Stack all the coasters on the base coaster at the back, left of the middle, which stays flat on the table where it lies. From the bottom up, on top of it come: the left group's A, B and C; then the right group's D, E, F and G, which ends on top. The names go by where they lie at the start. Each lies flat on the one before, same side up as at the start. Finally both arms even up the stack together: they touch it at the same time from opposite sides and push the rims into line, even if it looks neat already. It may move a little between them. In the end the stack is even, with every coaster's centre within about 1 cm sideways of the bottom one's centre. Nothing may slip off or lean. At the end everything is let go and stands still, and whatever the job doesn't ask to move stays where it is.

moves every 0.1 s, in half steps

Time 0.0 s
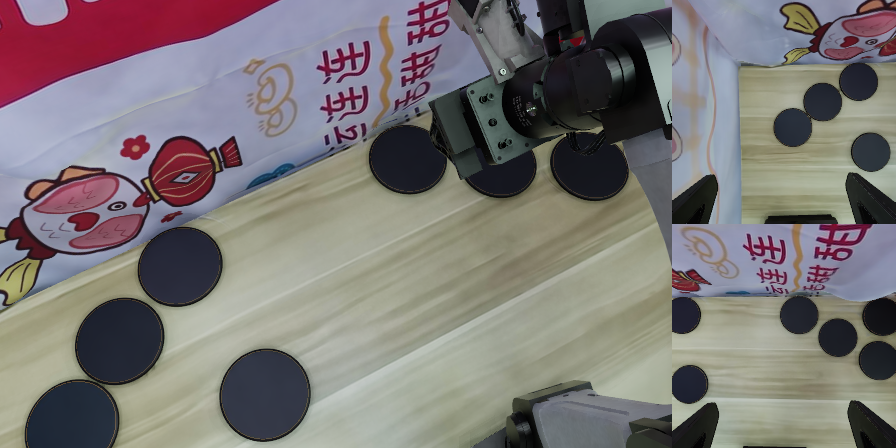C566 R535629332475588540587502549092 L418629265481590540589499545092

R492506494 L500506500
R480512490501500503500 L498512499503500499500
R457524478501500507494 L496524500506502496494
R442528467504502510494 L493528501512502496494
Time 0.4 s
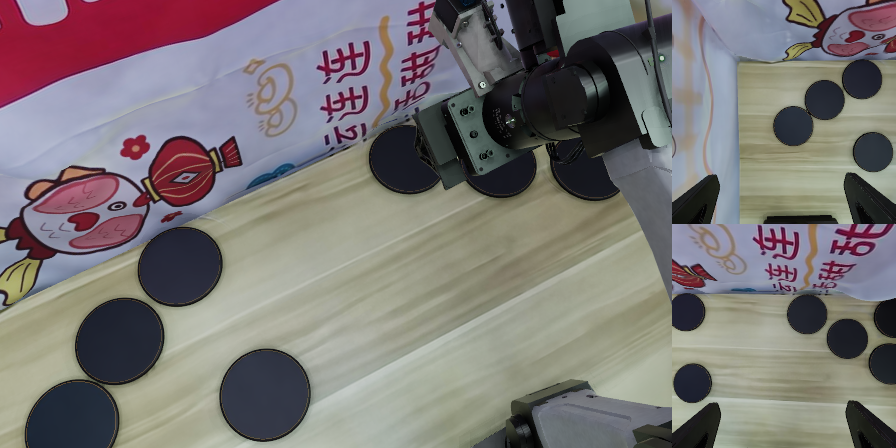C566 R530633330473589538586504551088 L417633265482591539589498546088

R421540450503504514490 L495540502516506494490
R409550443502508516492 L498548504518510492492
R401560437501512518489 L500556504519512491489
R400566439499516519492 L501560507522512490492
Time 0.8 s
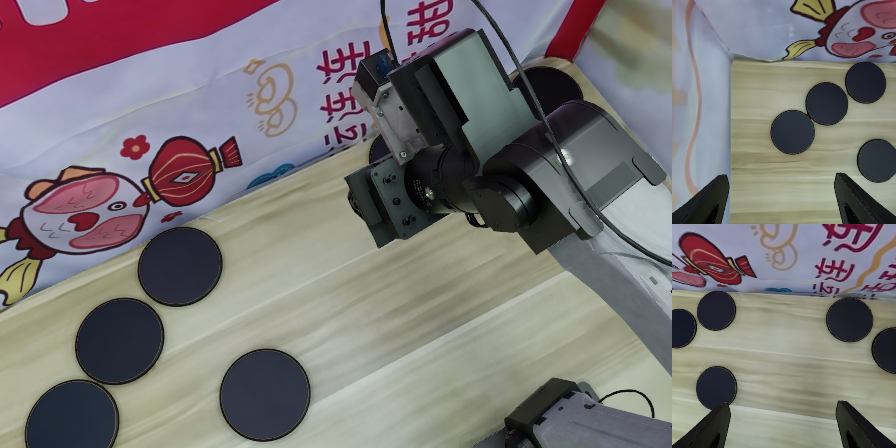C566 R511643320464585538582509556074 L414644264485589544588491546074

R402566440499520519489 L501560507524514490489
R403566442499520519492 L502558510524514490492
R402566444500520520489 L502556510524514490489
R402568448499520519493 L502556510524514490492
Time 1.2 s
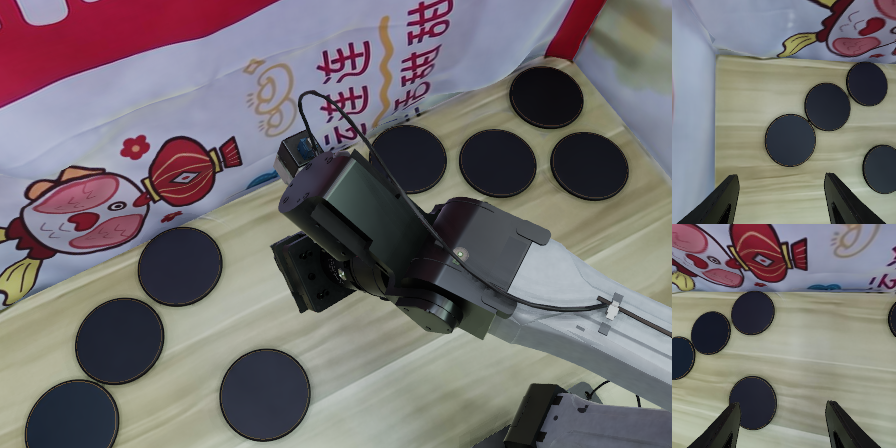C566 R491655308455581538581518556060 L412657264491585552588482544060

R400574448498520516489 L502556510524514490488
R400576448498520514492 L502556510525514491492
R400576448500518515489 L500556511525514491489
R400576450500516515492 L500560511524514488492
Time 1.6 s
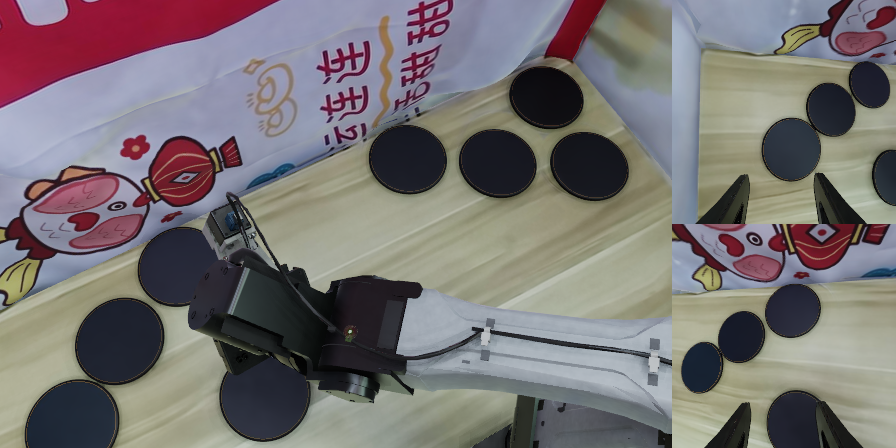C566 R471668297449577538580526555045 L411669264496580560588474540045

R400576450500516515489 L500562511522516488489
R400574448502514516492 L500562511524516488492
R400572448502514516490 L500560511524514488489
R397566451502512516493 L500558511524514488492
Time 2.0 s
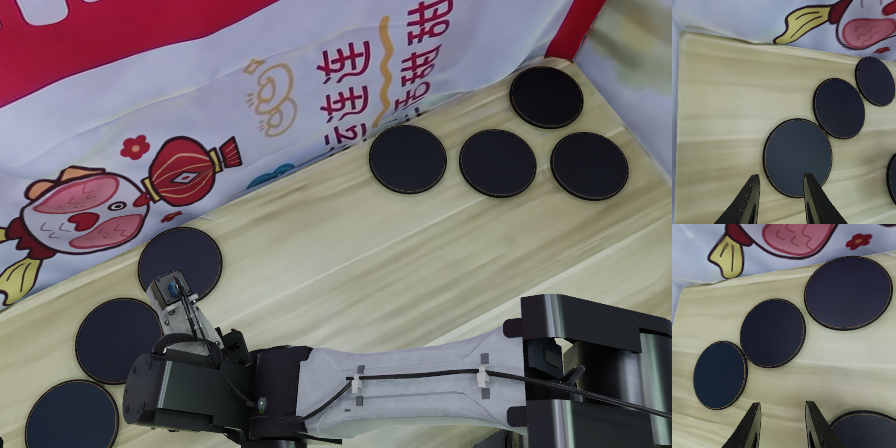C566 R454684286444573539579531553031 L409682264503575566587466535031

R400552458501512518491 L502552512524512490491
R401534463502510520494 L502546512523512492494
R419526471503510519495 L504540510520510493495
R434524477504508517500 L505538509518510494500
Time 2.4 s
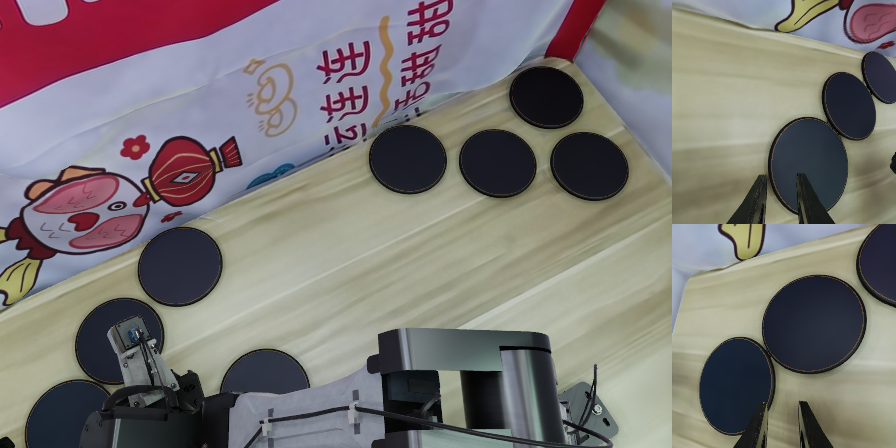C566 R440695279441570540577536552023 L408692264508570571586459531022

R455518488504508512500 L507528509514508497500
R467510495502508510500 L507520509513508499500
R474496500502506510500 L505506509511506500500
R477484499502506510500 L506498507509506499500
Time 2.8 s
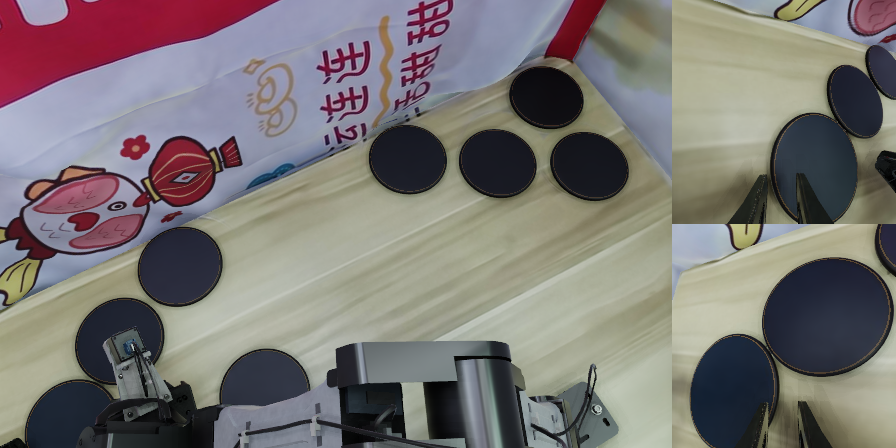C566 R438699278440569541578537551022 L409697265510569572586457529022

R479480498502504510500 L501492507510504502500
R481482499502504510500 L501492507510504502500
R481484499503504508500 L501492507508504501500
R484484498503504508500 L501492507508504501500
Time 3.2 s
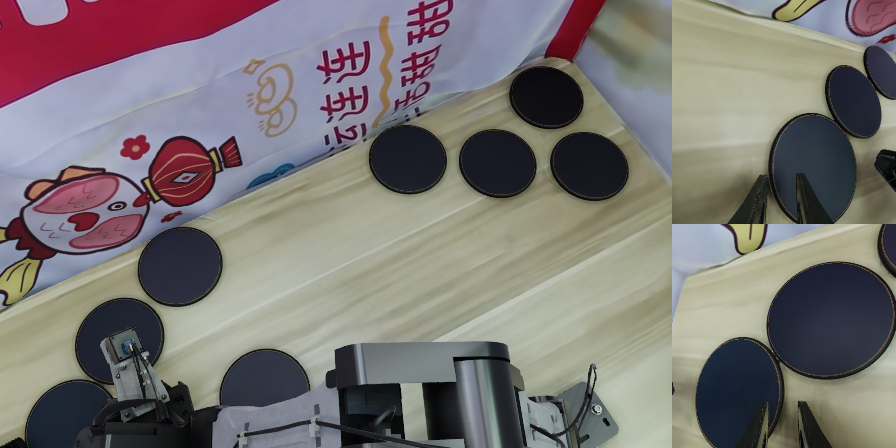C566 R437698278439568542577538550022 L410697265511568573586457528022

R486488498502502505500 L500492506507504503500
R491492501 L498494504
R495496502
hold
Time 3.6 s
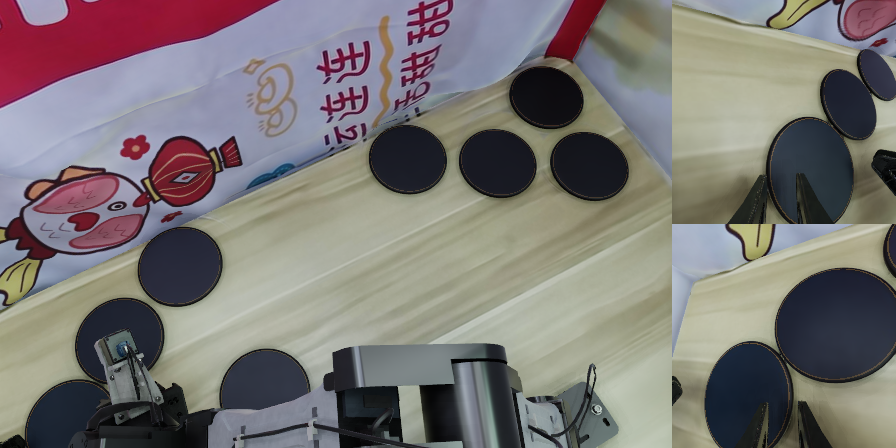C566 R435697278439566543577539550022 L409696265511566575587457525022

hold
hold
R494504500 L499514497499498497500
R488508497 L497528497498498495500
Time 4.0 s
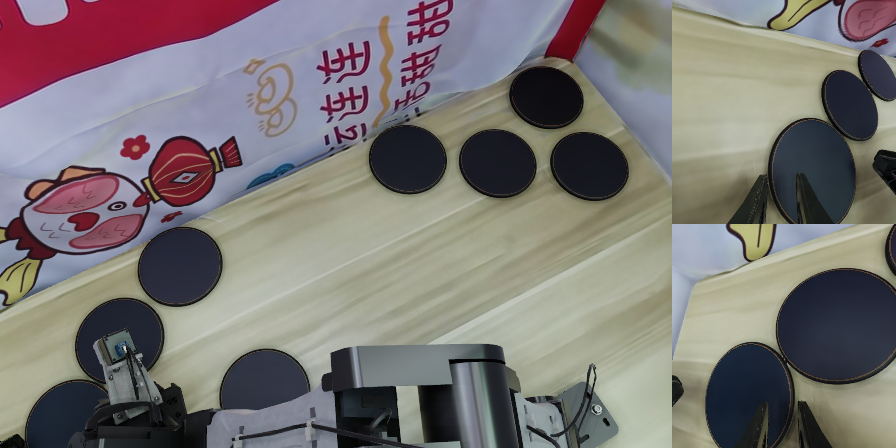C566 R435697278438566543577539550022 L409697266511565575587457525022

R504532500500500496500 L502534494496498494500
R523552501500500489500 L504532495
R528554501500500489500 L503526497
R530550502500500489500 L503524499
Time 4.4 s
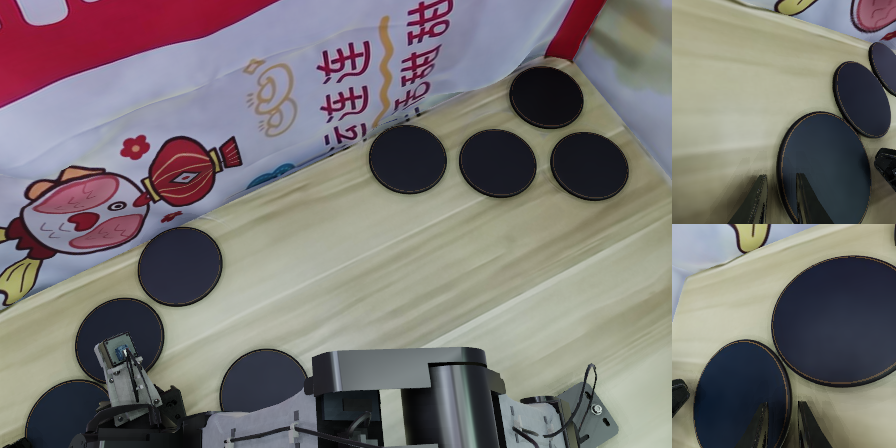C566 R434702278439567543577539550022 L409702265511566575586456525022

R531552498500498489500 L504526495494500498500
R534556497499498487500 L506528492493498497500
R538560496499496482500 L507530488489498495500
R544564494498496480500 L510532482484496496500
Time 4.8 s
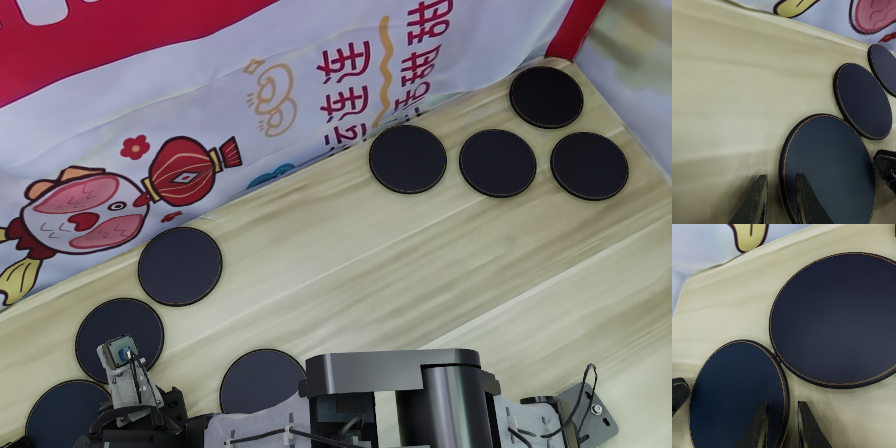C566 R434702278438565544577540550022 L409702266512564576586456524021

R544564494496496479500 L508532482484496496500
R544564494496496479500 L508532482484496496500
R544564494496496479500 L510532482483496495500
R544564494496496479500 L510532482483496495500
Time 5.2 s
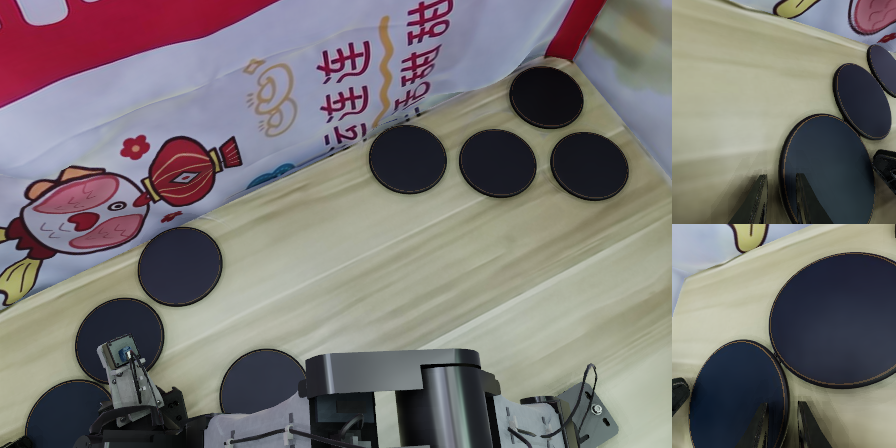C566 R434702278438565544577540550022 L409702266512563577586455523021

R544564494496496479500 L508532482483496495500
R544564494496496479500 L510532482483496495500
R544564494496496479500 L508532482482496497500
R544564494496496479500 L508532482482496497500
R520540489495494487500 L502514490486498503500
R498516484495494496500 L496496498489498511500
R494520478494492493500 L506502500488498508500
R491526470492490492500 L513506499487498505500
R492522466490490494500 L519506501491500501500
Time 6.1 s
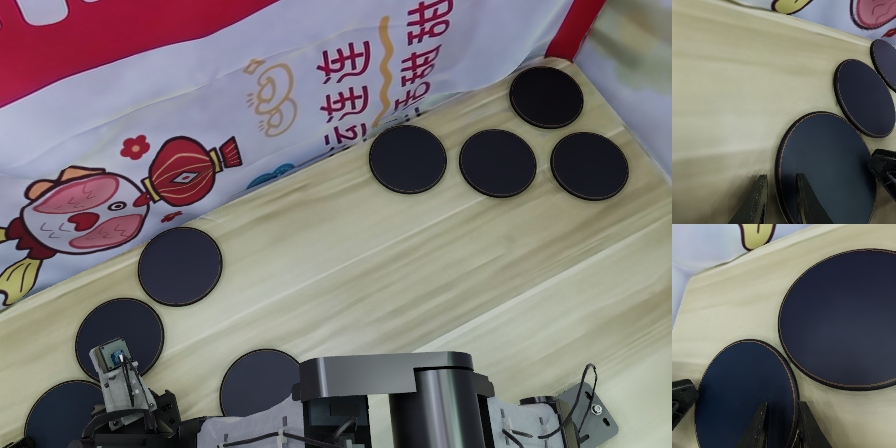C566 R432702277437565543576540550022 L410702266510565575588458524021

R495518465489488495500 L521504502493500497500
R491508464487486499500 L524500506499502493500
R483498458486486503500 L531496509502504490500
R481454462487486510500 L523472518505504493500
